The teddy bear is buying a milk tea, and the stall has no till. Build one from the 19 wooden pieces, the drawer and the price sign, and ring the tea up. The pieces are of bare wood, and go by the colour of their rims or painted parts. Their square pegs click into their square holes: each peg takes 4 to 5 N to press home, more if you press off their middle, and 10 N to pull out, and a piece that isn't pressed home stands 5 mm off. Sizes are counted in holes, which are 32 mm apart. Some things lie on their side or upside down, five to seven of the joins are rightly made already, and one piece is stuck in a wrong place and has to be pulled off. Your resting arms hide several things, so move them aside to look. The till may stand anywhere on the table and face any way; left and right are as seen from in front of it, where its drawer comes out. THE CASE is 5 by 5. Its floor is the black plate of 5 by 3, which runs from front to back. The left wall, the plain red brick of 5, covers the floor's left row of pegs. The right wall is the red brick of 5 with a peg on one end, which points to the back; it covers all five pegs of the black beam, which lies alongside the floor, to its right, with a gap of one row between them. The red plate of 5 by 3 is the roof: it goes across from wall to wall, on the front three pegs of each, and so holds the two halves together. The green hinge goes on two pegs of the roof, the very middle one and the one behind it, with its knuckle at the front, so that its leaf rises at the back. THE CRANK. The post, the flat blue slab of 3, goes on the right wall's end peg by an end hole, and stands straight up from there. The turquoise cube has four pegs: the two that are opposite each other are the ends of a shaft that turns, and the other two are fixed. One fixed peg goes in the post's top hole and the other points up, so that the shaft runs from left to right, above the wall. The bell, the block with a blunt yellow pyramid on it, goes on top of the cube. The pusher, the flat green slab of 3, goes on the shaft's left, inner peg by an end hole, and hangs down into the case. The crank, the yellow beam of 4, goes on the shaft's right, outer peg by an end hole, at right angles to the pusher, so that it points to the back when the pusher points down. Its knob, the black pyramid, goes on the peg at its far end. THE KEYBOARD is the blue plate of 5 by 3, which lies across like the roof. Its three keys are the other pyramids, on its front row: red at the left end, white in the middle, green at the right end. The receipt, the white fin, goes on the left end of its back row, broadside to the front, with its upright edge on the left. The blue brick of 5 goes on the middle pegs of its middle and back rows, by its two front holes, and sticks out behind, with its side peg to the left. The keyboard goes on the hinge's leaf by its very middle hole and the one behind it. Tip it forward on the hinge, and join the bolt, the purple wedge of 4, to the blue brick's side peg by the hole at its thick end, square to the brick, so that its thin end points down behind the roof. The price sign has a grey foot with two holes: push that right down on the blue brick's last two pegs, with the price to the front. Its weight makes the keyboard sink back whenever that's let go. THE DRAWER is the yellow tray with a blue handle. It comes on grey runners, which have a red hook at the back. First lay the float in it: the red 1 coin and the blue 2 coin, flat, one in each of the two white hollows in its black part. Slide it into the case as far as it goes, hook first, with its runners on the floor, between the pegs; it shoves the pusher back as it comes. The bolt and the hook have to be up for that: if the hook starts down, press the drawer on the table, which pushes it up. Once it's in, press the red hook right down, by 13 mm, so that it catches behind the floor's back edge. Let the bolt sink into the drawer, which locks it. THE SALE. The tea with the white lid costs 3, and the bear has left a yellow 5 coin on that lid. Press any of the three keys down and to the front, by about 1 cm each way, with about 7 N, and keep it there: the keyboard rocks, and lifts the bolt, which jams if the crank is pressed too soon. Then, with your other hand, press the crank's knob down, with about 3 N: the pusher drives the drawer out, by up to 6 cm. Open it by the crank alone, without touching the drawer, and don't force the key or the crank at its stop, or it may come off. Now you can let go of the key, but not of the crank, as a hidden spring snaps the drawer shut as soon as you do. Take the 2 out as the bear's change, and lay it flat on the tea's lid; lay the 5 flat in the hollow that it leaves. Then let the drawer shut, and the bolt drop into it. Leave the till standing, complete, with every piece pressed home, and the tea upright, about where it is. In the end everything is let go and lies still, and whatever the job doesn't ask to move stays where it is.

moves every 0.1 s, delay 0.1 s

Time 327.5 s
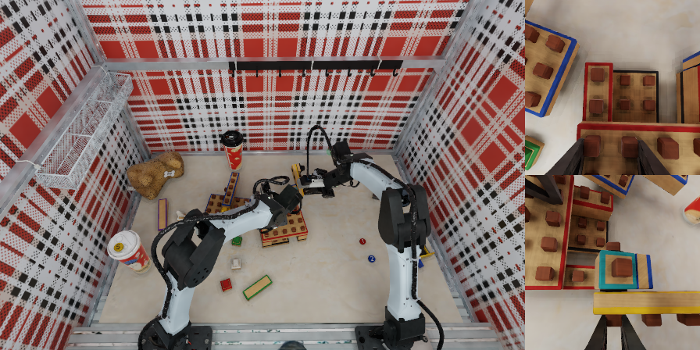C550 R541696397433573509481471594013 L506703374489586550598501520045

R467494481498492507490 L518534479488508499490
R467493481498492508490 L518534479488508499490
R467494481498492508490 L518534479488508499490
R467494481498492507490 L518534480488508499490
R468494482498492507490 L518534479488508499490
R468494482498492507490 L518534479488508499490
R477496486498494505490 L509537479487507501490
R486498491499496503490 L500539478486505504490
R492500494499498502490 L496533482488503504490
R496501496499499501490 L494528486490502505490
R498501497499500501490 L493525487491502505490
R501502498499500500490 L492521489492501505490
R502502499500501500490 L492519491493501504490
R504503500 L493516491493501504490
R505503500500501499490 L493514492494501504490
R505503500 L493511494495500504490
R506504501500502498490 L493509496496500503490
R508504501 L492506497497500503490
R508504501 L492507497497500503490
R507504501 L492507496496500503490
R507504501 L492507496496500504490
R507504501 L492507496496500504490
R507504501 L492507497497500503490
R507504501 L493507497497500503490
R507504501 L492507497497500503490
R507503501 L492507496496500504490
R506503501 L492507496496500504490
R506503501 L492507496496500503490
R506503501 L492507497497500503490
